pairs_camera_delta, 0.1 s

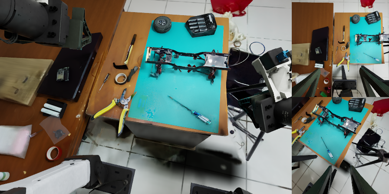R 249 8 403, -17 -17 97, 94 -33 10, 43. L -164 -128 354, 17 -8 98, 98 14 -16, 92. Camera 559, -10 -39 -92

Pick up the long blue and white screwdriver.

R: position x=-25 y=+13 z=+27 rotation rx=+4.5 ry=-7.1 rz=-11.7 grip=-1
